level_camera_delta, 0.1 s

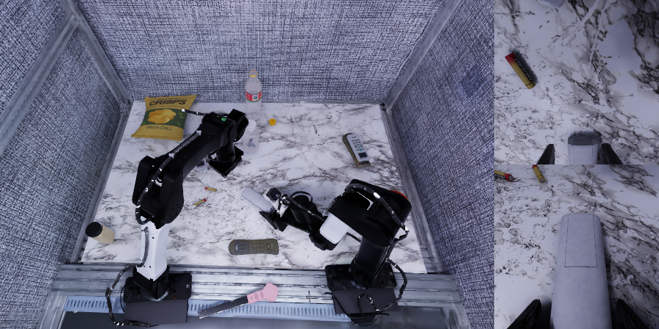R 52 868 344, -69 50 52, 61 0 80, 59. L -84 790 445, 0 100 -1, 64 1 77, 33. Camera 882, -2 86 51, 100 3 0

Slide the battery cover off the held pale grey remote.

R500500500500500500461 L500500500500500500501
